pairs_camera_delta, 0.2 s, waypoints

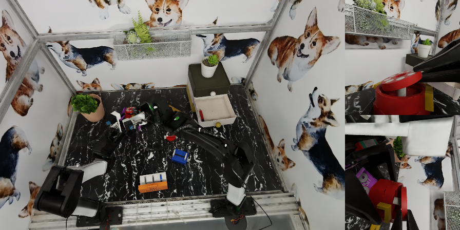R -164 -18 813, -77 -18 62, -18 -86 -47, 6. L -189 3 853, 51 -81 30, 83 38 -40, 56. Camera 954, -1 -56 -83

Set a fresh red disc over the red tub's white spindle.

R: position x=+0 y=-5 z=-8 rotation rx=+0.8 ry=-1.0 rz=+0.2 grip=-6 | L: position x=-1 y=+0 z=+2 rotation rx=-0.5 ry=-0.3 rz=-0.4 grip=-13
